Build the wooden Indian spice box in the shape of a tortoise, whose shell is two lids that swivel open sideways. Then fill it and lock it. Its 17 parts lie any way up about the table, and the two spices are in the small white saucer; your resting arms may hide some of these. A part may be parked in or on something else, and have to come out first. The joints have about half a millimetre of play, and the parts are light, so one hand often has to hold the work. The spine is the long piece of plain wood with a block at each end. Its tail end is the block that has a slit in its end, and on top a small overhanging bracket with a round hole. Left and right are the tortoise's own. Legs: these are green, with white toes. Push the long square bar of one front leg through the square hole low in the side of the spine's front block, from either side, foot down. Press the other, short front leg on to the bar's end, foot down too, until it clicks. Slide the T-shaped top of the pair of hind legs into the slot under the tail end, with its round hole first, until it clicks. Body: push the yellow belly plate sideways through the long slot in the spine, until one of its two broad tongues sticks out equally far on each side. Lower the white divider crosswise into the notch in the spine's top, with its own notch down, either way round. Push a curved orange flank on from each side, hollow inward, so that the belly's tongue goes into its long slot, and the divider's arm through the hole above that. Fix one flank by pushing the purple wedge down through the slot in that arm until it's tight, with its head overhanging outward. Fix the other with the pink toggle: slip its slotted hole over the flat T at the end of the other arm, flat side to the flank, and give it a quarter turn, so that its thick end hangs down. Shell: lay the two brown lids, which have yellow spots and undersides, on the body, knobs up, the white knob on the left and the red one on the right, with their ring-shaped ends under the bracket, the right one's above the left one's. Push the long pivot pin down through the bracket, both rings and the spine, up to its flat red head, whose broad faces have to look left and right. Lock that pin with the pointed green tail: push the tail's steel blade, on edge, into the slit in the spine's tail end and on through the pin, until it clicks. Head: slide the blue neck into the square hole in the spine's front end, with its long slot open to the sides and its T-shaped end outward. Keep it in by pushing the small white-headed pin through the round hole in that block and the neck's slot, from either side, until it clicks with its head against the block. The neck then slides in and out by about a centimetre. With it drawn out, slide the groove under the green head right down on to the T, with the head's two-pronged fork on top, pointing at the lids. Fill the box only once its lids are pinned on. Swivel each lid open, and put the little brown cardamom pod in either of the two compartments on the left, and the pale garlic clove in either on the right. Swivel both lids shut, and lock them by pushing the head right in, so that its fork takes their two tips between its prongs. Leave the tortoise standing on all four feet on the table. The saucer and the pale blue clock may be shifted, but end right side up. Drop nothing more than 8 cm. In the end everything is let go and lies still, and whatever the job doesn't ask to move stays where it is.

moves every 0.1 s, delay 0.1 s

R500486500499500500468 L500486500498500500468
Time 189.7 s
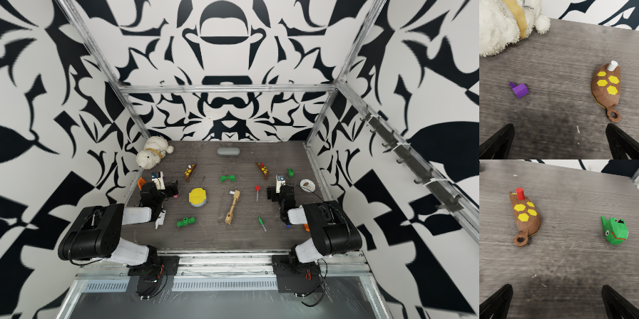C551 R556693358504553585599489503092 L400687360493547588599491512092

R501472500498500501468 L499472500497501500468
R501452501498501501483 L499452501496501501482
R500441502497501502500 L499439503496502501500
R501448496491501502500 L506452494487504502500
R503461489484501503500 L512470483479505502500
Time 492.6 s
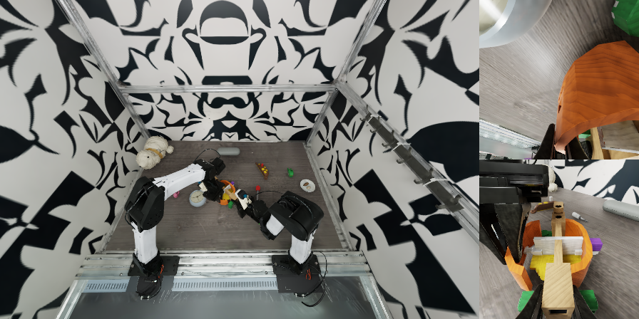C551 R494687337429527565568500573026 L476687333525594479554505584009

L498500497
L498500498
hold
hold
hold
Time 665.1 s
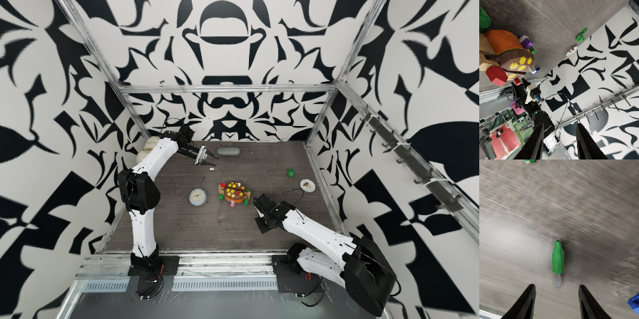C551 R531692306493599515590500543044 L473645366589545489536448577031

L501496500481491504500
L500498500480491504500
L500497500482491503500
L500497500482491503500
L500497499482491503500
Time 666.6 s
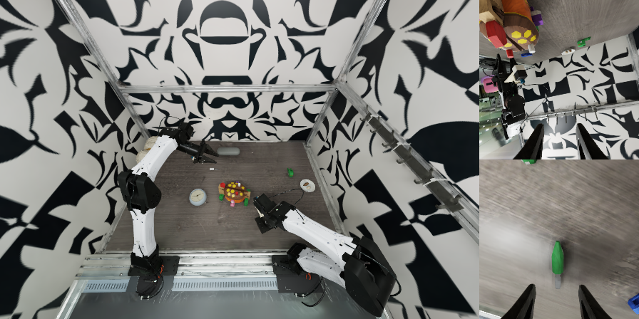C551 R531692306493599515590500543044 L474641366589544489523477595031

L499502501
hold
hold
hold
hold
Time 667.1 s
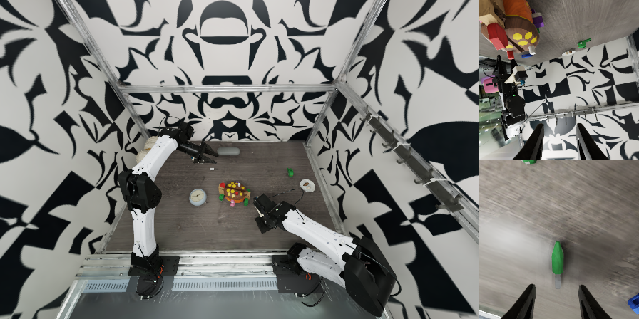C551 R531692306493599515590500543044 L473641366588545489523478595031

hold
hold
R500504501
R500508502
R499511502
R498511503
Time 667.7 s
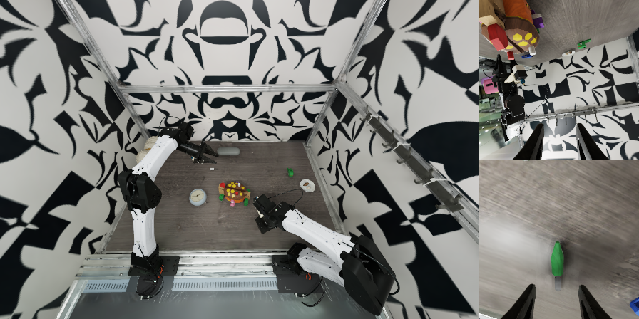C551 R531694305494599514590500543044 L473641366588545489523478595031

R498506504
R498505504
R498505505
R498506503
R499507503
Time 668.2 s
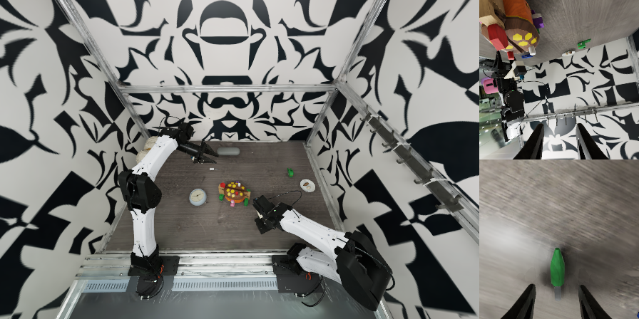C551 R531697306493599515591500542044 L473641366588545489523478595031

R498507504
R498506503
R498504503
R499501503
R499500502
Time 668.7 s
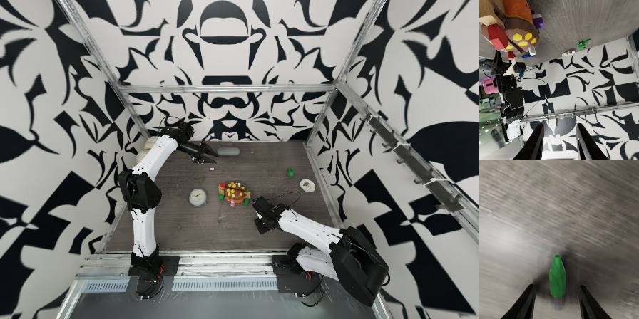C551 R531699307493599515591500542044 L473641366588545489523478595031

hold
hold
hold
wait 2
R500500500500500500460
R500500500500500500460
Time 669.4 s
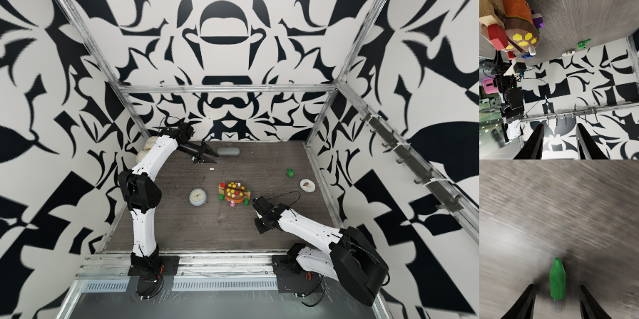C551 R530699307493599515591500542023 L473641366588545489523478595031

R500500500500500500477
R500500500500500500488
R500500500500500500488
R500500500500500500488
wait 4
R500485500 L498499501501500500512
R500470500 L495499501501500500512
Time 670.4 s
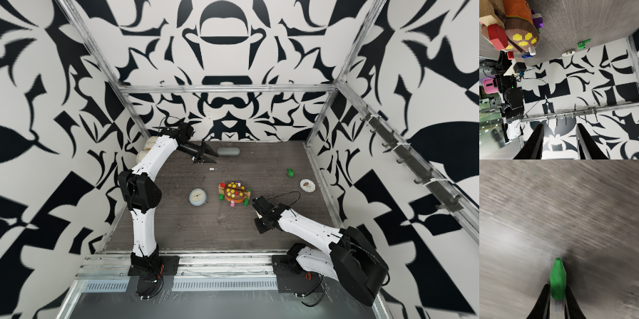C551 R530699307493599515591500542013 L473641366588545489523477595033

R491460508502497503490 L496499501501500500507
R482455516504494507490 L498500500
R478459518503491508490 L498501500
R484473509500492506490 L498501500
R480477511501490507490 L498502500
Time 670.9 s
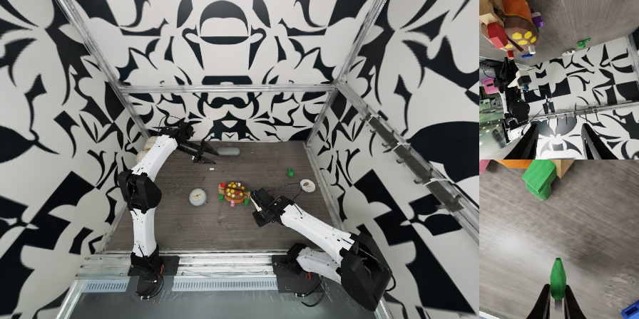C551 R525685313487597520588502547013 L473641366588545489524477594042

R476479514501488508490 L498502501
R470474521503487510490 L498502501
R466470526505486513490 L498502501
R464469528507484514490 L499501501
R465472527507485513490
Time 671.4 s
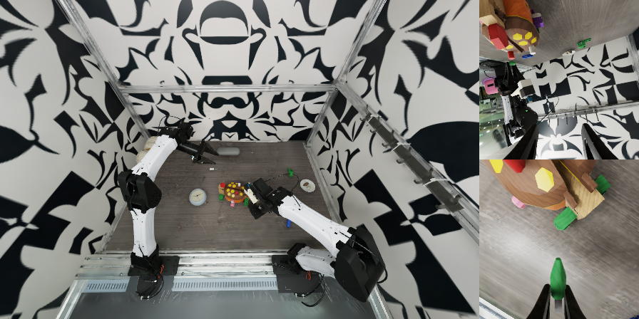C551 R518679320477595520582507557013 L473641366588546489524476594042

R464471529509484513490
R463470530510483514490
R467471528510485513490
R466469530512484513490
R465468531513483513490
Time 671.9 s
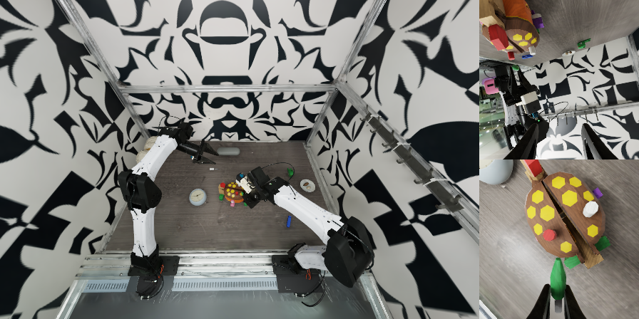C551 R508671331462589523569511572013 L473641366588546489524477594042

R468470528512485513490
R468468530513484513490
R468466531514483513490
R471468528513485512490
R470467529515484512490
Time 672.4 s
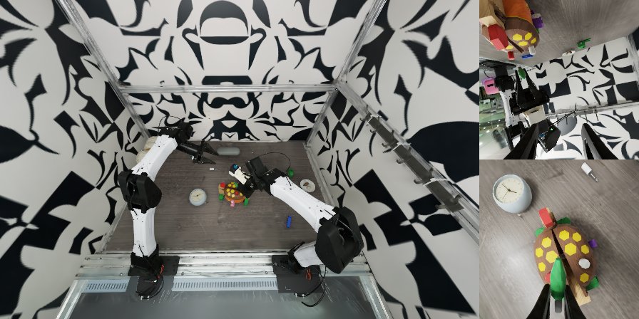C551 R500665341450583527557508582013 L473641366588546489524476594042

R470466529516483512490
R474470525514486511490
R474468527516485512490
R475468526517485511490
R476470524515486511490
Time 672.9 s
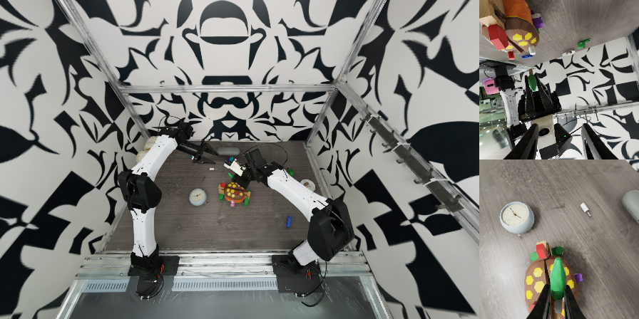C551 R492658352438573530542498591013 L473641366588546489524476594042

R478472523516487510490
R480474520515487510490
R481476519514488509490
R482476517513489509490
R484478512511491508490
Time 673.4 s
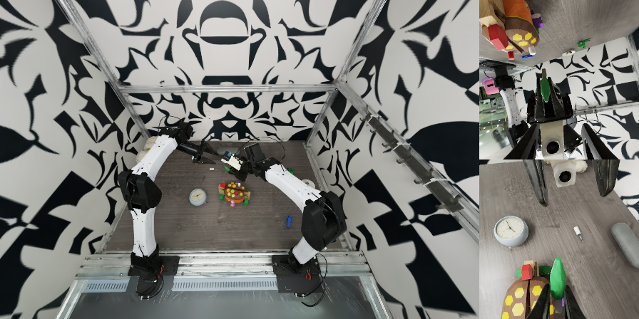C551 R488655359431565532532488594013 L473641366588546489524476594042

R486479510510492507490
R487481510509492507490
R487482512509492507490
R487483512509493507490
R487483511510493507490
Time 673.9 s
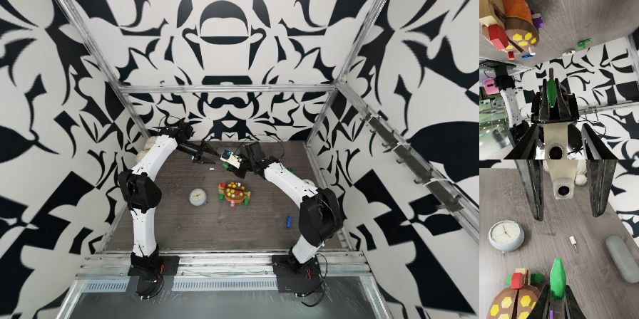C551 R486654362427561532528483595013 L473641366588546489524476594042

R488482508508493506490
R490482506507495506490
R491484504505496505490
R491484503504496505490
R492485502503496505490
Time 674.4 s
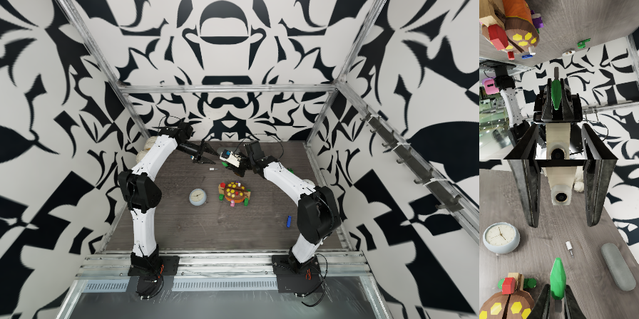C551 R485653364426558533525478594013 L473641366588546489524476594042

R492486502503496505490
R493488502503497504490
R496492501502498503490
R498496501
hold
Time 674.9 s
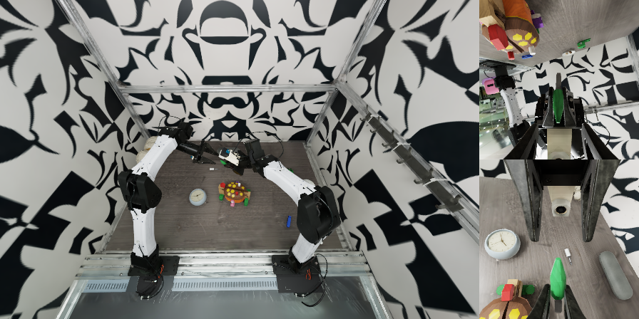C551 R483649365422554532523477595013 L473641366588546489524476594042

hold
hold
hold
L503502498499499500500
L506503497498498499500
L508504496
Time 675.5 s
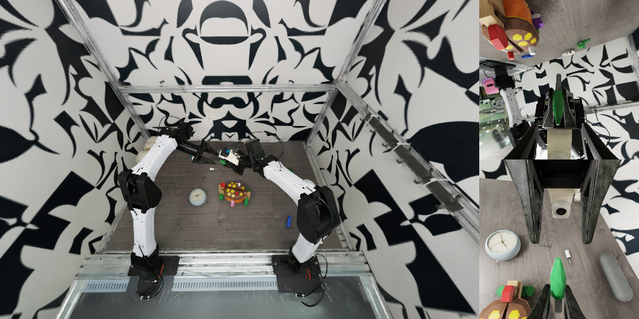C551 R483649365422553532522477595013 L473643366588546489523479595042

L509499496
L512491495504499498500
L513488495505499498500
L512487495505499498500
L510487496505499498500
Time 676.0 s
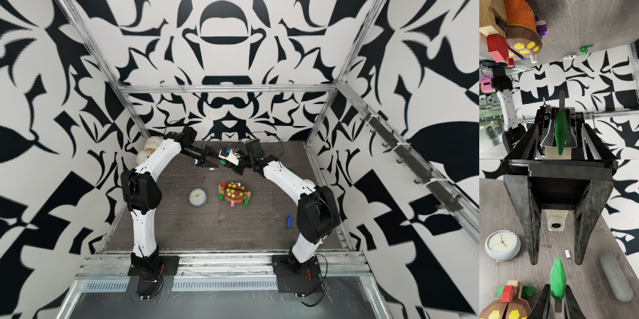C551 R483649365422553532522477595013 L477648366588545488522482596042

L508488497505499499500
L508488496505499499500
L508488496505499499500
L508488495505500499500
L505487496505500499500
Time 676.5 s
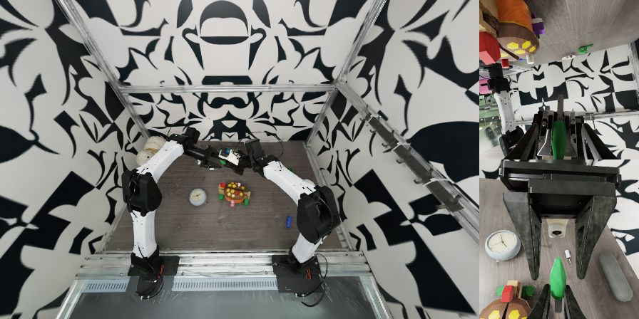C551 R483649365422553532522477595013 L480649366588545489521482596042

L503486496505500499500
L501487496504499499500
L500487496504500499500
L500486495504500499500
L500485495504500499500
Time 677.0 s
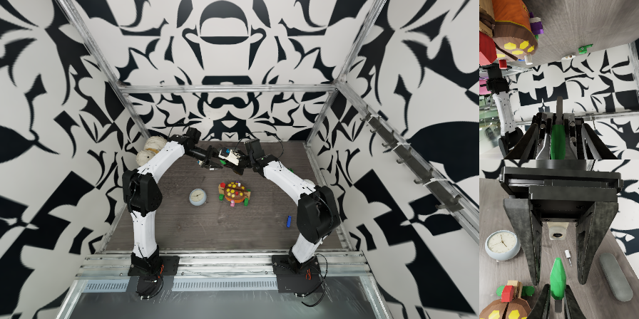C551 R483649365422553532522477595013 L481649366589545489521482596042

L500487496504500499500
L501491497
L501498499501500500460
L501503500499500500460
L500504501499500500479
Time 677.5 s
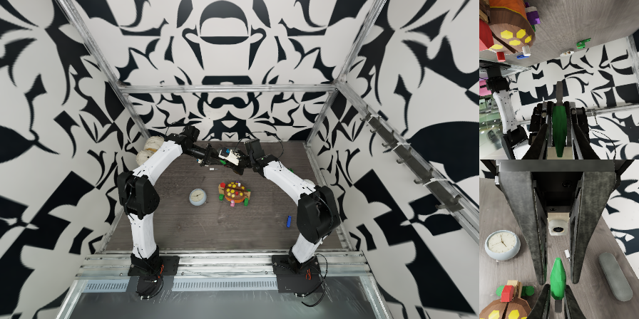C551 R483649365422554532523476595013 L481644364589545491521477595013

L500504501499500500488
L500504501499500500488
L500503501499500500488
L500503501
L500503501
L500503501
L500503501
L500503501
L500503501
L500503501
L500503501
L500502501
L500502501
L501502500
L500502500
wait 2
R499499500500500500522
R499499500500500500522
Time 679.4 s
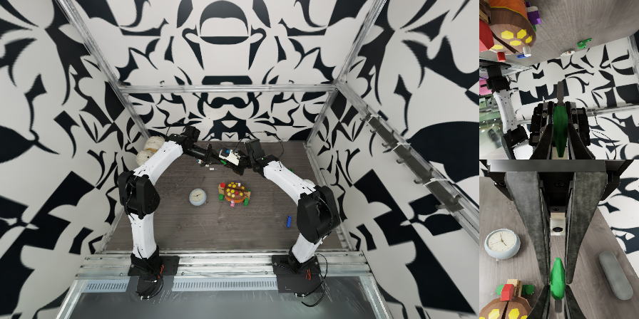C551 R484650365422554532523477595016 L481645364589544490521478595013

R499499500500500500518
L500498500
L500496499
L500496499
R509495496 L500496499
R518489493 L500496499
R525484488 L500496499
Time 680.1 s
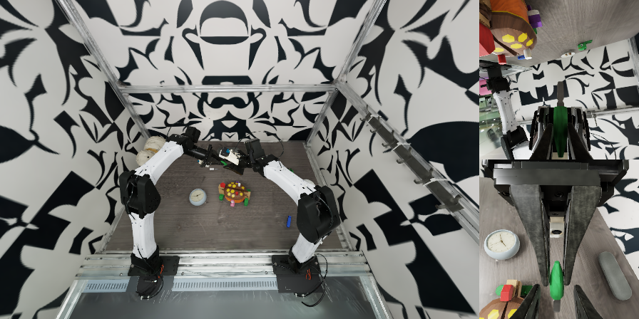C551 R484650365422554532523477595033 L481646365589545490521479595013

R529477484 L499496500
R520480483 L499496500
R511490484 L500496500
R515500485498497500500 L500497502506501499490
R526504486496497500500 L498499505511503498490
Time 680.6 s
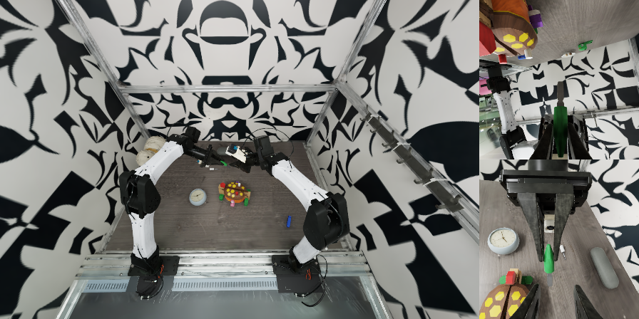C551 R491643364422553534525476594033 L481646364589545490521479595013

R535514487495497502518 L498500507517504497490
R536521486495496504518 L499502507520505497490
R528525484495494505510 L498503507519505497490
R522527483496493506500 L498499507521505497490
R519525483498493508500 L497497508523506496490
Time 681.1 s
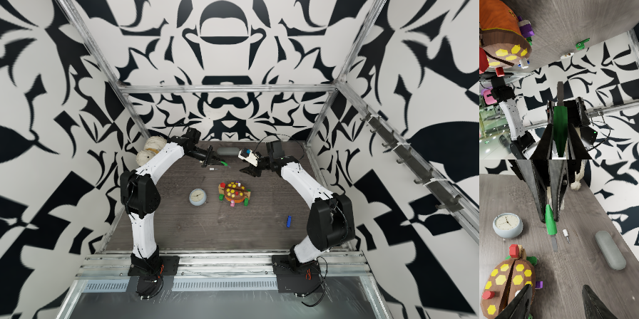C551 R506652363421554530525484596052 L481649366589544492526464590013

R518527483498494508500 L496497507522506496490
R518528481498494509500 L496497508523506496490
R518527479499494510500 L496497508523506496490
R517527479499494510500 L496496507522505496490
R516528475499495511500 L496495506523505496490
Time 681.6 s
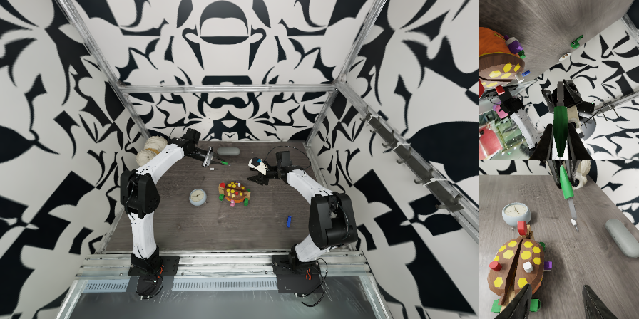C551 R514663358416548526524491597052 L481651368590543494530448580013

R515528473499495512500 L496494507524506496490
R513529472498496512500 L497493507524506496490
R511529470499496512500 L497493507525506496490
R508529468499497513500 L496495506525506496490
R506526468500497513500 L496494506523505496490
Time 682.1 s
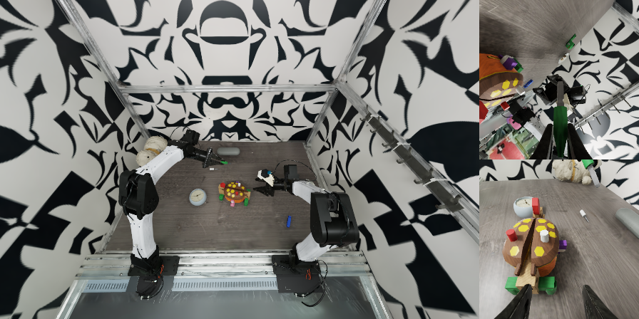C551 R521675349411539524524496597052 L481652370591542498534432565013

R496522472500497511500 L496493507525506496490
R489516478501497510500 L496492507526506496490
R486512483501497508500 L496491506524506496490
R489506488500498506500 L496492506526506496490
R493501493500498504500 L496492507529507496490
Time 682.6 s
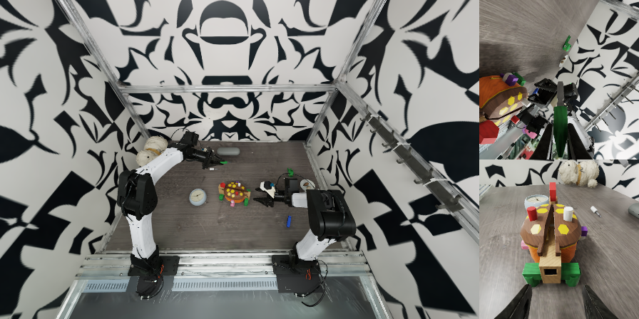C551 R520685341407530523523498597052 L480654372591541501536418545013

R496499494499499503500 L496493506532508496490
R497501491497498503500 L496491507534508495490
R497502490496498503500 L496491507534508495490
R497504489495498503500 L496489507535508496490
R497504490495499502500 L496488507536509496490
